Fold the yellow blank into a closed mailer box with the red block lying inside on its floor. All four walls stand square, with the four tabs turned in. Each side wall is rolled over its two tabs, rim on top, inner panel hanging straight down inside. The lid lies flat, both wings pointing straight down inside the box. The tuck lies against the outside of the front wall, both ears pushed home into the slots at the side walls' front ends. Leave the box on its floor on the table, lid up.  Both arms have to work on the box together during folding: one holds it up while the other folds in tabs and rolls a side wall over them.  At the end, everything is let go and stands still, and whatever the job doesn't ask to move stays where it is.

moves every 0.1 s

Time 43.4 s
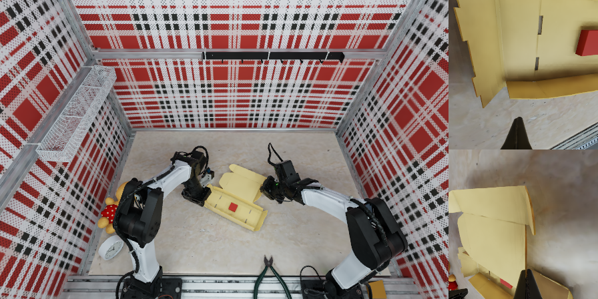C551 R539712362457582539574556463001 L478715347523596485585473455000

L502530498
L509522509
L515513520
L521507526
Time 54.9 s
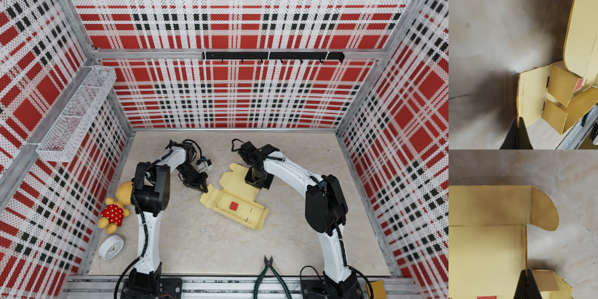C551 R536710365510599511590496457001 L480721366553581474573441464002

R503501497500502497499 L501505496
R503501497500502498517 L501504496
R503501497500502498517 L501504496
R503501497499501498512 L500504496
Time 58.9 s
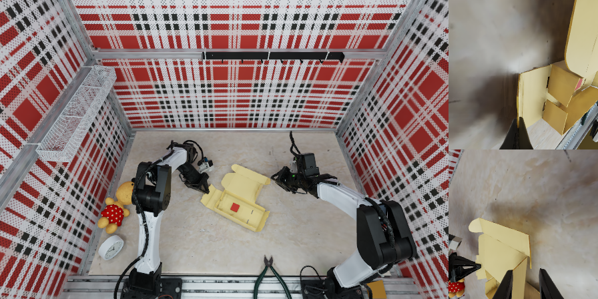C551 R553705372453573549571564473028 L482722365554580473571440463002

L496503499
L496503499
L496503499
L496503499
R500504496502500497500 L496503499
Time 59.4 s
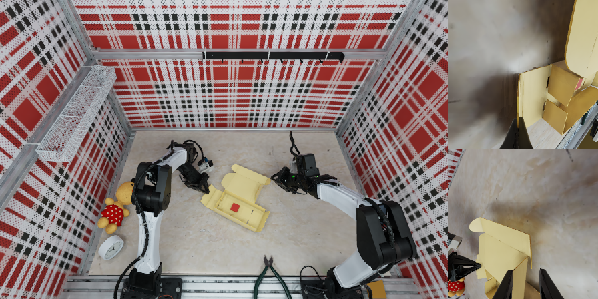C551 R553705371452573549571565473028 L482722365554580473570440463002

R499508493505501494500 L496503499
R499508494505501495500 L496503499
R498503499504501496500 L496503499
R496504509503501498500 L496503499
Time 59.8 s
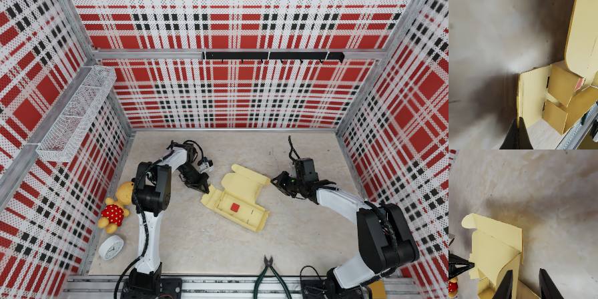C551 R553707369455573551573563475028 L482722365554580473570440463002

R493508512502501498500 L496503499
R491513513 L496503499
R492514511 L496503499
R494512511 L496503499
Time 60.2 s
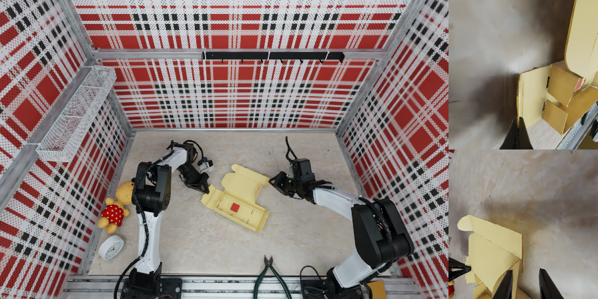C551 R551710370455573551574562476028 L482722365554580473570440462002

R494507513 L496503499
R493507513 L496503499
R492508513 L496503499
R492508512 L496503499
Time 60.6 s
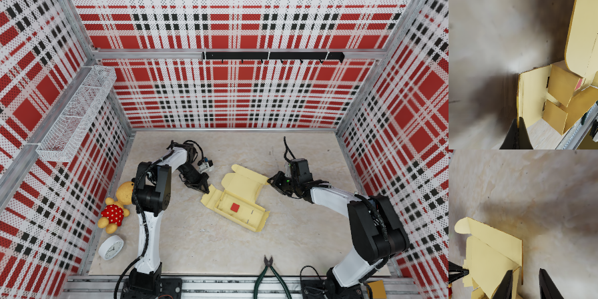C551 R550712372455573551575562477028 L482722365554580473570440462002

R493508513 L496503499
R494507512 L496503499
R495506510 L496502499
R496504508 L496502499
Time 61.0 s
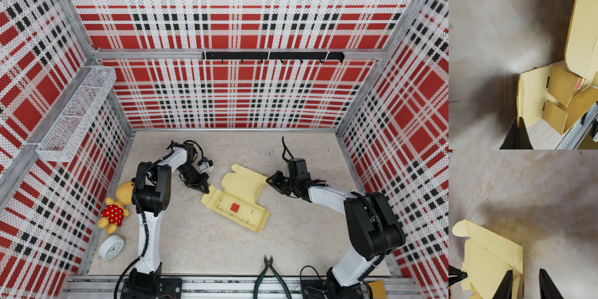C551 R549713373455573552575562477028 L482722365554580473570440462002

R496503507500502500472 L496503499
R497503507500502500472 L496503499
R497503506499502500491 L496502499
R497503506 L497502499
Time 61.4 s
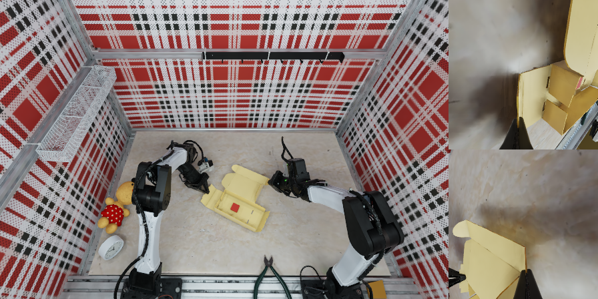C551 R549715374456574552575561476001 L482722365554580473570440463002

R497500505 L497502499
R497497504 L497502499
R497495503 L497502499
R497495503 L497502499
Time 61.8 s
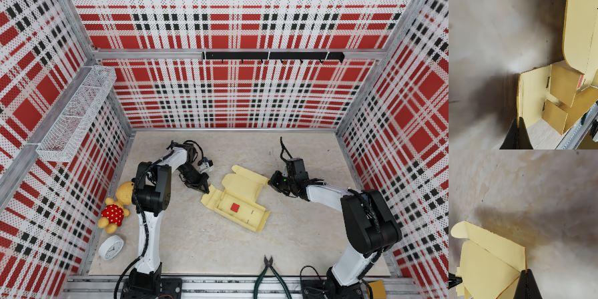C551 R549715374458575551576560475001 L482722365554580473570440463002

R497495503 L497502499
R497495503 L497502499
R498496503 L497502499
R498496502 L497502499
R498496502 L497502499
R498497502 L497502499
R498497502 L497502499
R498497502 L497502499
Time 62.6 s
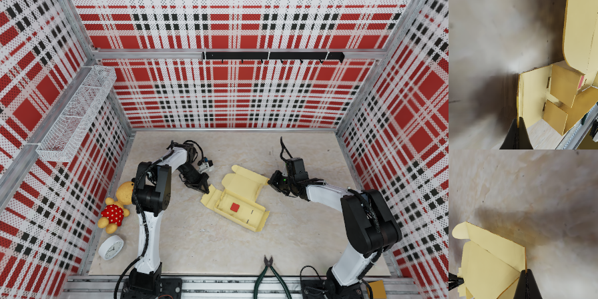C551 R549715374458575551575561474001 L482722365554580473570440463002

R498497502 L497502499
R498497502 L497502499
R498497502 L497502499
R498497502 L497502499
R498497502498501494500 L497502499
R498497502495502487500 L497502499
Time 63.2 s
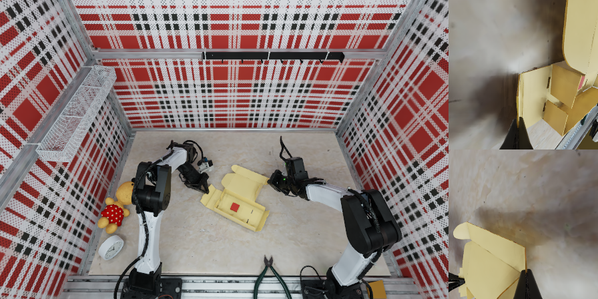C551 R548714375459575551576560474001 L481722365554580473571440463001

R499498502491504480500 L498502499
R502504499488505476500 L499502499
R507510496486506474499 L500502498
R509513494485507473499 L501502498
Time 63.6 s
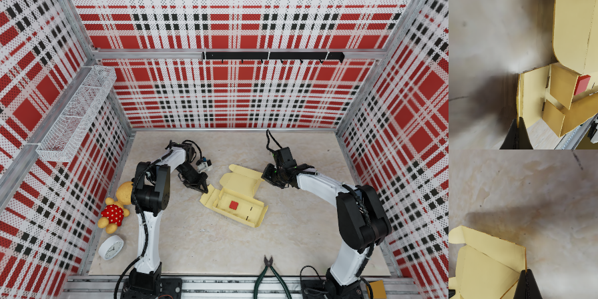C551 R546711378475586546585541468001 L480722366554580474572440465001

R511513493485508472499 L501502498
R512512492485508472499 L501502497
R513511491485508472499 L501502498
R514510491485508472499 L502502497
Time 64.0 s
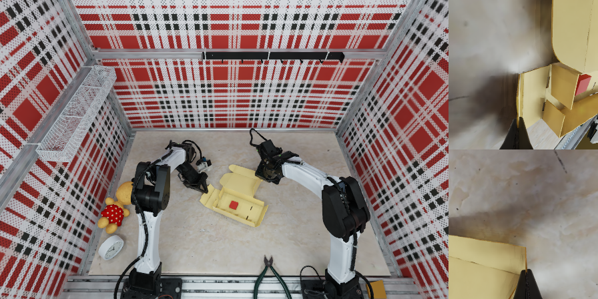C551 R544711379499594535591516461001 L480722366554580474572440465001

R515510490488506479499 L502502497
R516509490492505485499 L502502497
R516508489495504491499 L502502497
R515508489495503492499 L501502497
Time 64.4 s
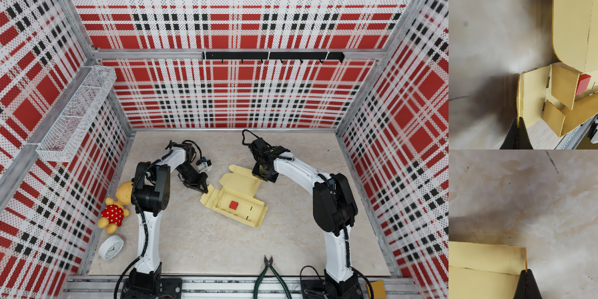C551 R544712379508595531591506458001 L480722366554580474572440465002

R515508490495503493499 L502502497
R515509490495503493499 L502502497
R514508491495502493499 L501502497
R513507492495501494499 L501502498
